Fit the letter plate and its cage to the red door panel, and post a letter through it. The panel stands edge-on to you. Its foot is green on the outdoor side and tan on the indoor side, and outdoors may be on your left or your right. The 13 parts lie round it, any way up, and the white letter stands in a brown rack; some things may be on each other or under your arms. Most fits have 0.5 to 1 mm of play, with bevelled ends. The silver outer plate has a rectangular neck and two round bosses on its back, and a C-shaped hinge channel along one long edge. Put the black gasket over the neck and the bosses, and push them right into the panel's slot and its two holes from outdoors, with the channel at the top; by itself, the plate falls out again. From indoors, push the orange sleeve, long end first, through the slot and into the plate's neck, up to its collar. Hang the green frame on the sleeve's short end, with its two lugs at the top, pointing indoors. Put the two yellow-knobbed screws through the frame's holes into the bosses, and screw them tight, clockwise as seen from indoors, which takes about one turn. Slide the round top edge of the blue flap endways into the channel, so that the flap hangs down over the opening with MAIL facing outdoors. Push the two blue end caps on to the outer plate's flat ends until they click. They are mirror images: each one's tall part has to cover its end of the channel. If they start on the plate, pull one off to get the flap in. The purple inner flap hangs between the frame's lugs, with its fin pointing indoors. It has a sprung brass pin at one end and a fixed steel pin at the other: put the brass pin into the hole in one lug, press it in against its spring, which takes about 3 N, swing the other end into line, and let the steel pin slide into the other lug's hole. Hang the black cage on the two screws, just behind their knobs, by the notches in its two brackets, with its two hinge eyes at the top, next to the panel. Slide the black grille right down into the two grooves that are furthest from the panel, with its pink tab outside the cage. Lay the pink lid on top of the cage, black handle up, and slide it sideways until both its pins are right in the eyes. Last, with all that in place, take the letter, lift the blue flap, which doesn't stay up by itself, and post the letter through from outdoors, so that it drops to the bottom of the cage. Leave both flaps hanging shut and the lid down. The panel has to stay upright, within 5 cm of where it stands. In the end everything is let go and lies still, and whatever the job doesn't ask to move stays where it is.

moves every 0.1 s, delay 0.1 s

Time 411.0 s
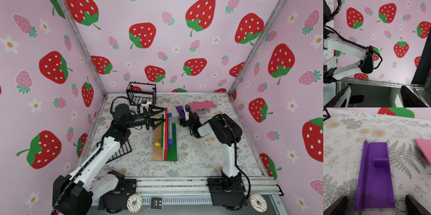C551 R542714398476550584596500527081 L501624338598499522495401515070

R499502499
R499502499
R499502499
R499502499
R499502499
R500502499
hold
hold
R500502499
R499502499
R499502499
R499501499
R500501499
R499501499
R499501499
R499501499
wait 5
R500502499499500500485 L496501501498498501500
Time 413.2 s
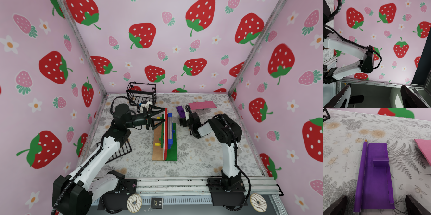C551 R542714399476549584596500527081 L501624338598499522495401515070

R500503499499500499485 L491502502496495502500
R500502499499500499460 L482504505492490504500
R500503499499500499460 L474505506489486505500
R500493499499500499460 L469507507486483507500
R501484499499500499460 L467510508484482508500
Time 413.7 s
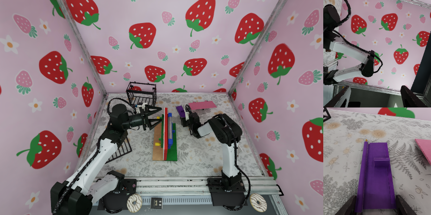C551 R542714399476549584596500528054 L496625340595504531497402522070

R501469500499501500460 L466515508483482509500
R501455502 L465520508482482510500
R500458504 L475518504486488508500
R499450510503503502490 L479516502488490507462
R499449511503505502490 L480514500488491506462
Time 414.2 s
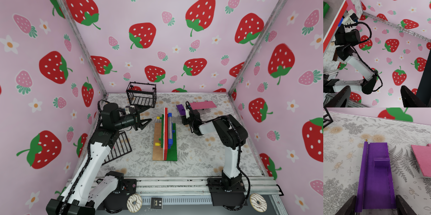C551 R542707399476552582596500528054 L484629344585519550498408539061

R500444512502506502490 L477512500489489507480
R500450510504505503490 L483507499492492505500
R499448509505506502490 L483508498492493505500
R497449507504507501490 L481509498491492505500
R495443509505508500490 L477510500489490506500
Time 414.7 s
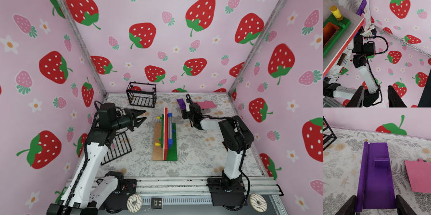C551 R542695403479552583597502524054 L476633345577530556498413550033

R495446508506506501490 L483508499491493505500
R493444506508507501490 L483510499490493505500
R492445504507508500490 L481513499488493505500
R488440504508509500490 L477514500487491505500
R491445503508507501490 L483511499490494504500
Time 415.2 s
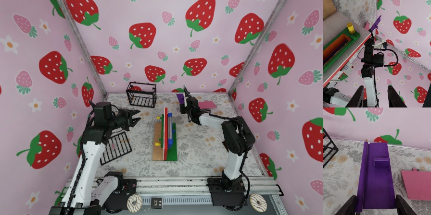C551 R537682406484550585598500518054 L468635346568541561496419559033

R491445501509508501490 L484511497489494504500
R489445499510509500490 L483511497488493505500
R484439499511510500490 L478512499487491505500
R487446499511508501490 L483510498489494504500
R486451496511509501490 L483513497488494504500
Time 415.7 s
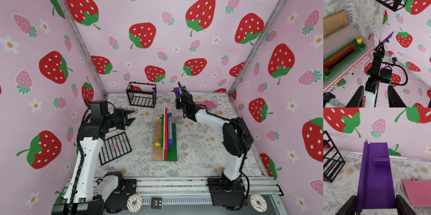C551 R529668407489544589599498513054 L461638348559551563492426567033

R486457493510510501490 L482512497487494504500
R481452492511510501490 L479513498485492505500
R485459494510509502490 L484510497488494504500
R483466491510508502490 L485512496488494503500
R483473488509509501490 L483513495487494503500
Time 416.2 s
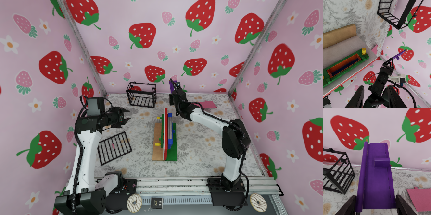C551 R518653404493533594600498508054 L453641349549562561488436576033

R477470486510510501490 L480512498485493504500
R484471490509508502490 L485510497488495503500
R482470485510508504490 L490510495489497502500
R483472482510508504490 L492510493490497502500
R478469480511509506490 L491508494491497502500
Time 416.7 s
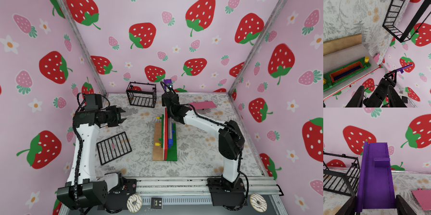C551 R508649399497527596600496504054 L448643351543570557484444581033

R483472485510508506490 L493507495493498501500
R482472481511507507490 L496506494494499500500
R483474478511507508490 L499504494495500500500
R479474474511507509490 L501503494496501500500
R485476480510507508490 L501503494496501500500
